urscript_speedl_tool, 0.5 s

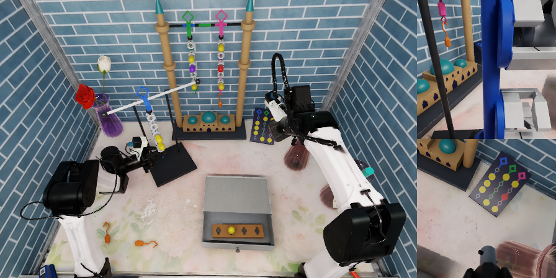R 222 564 533, -4 74 68, 90 -27 35, 21. L -211 703 542, 88 1 47, 47 2 -88, 20. Camera 847, -2 76 65, 100 3 0

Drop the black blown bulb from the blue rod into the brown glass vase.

speedl(in_tool([-0.001, 0.106, 0.013, -0.03, -0.08, 0.14]), a=5) # right
rq_move(226) # right
speedl(in_tool([0.000, 0.000, 0.000, 0.00, 0.00, 0.00]), a=5) # left
rq_move(232) # left
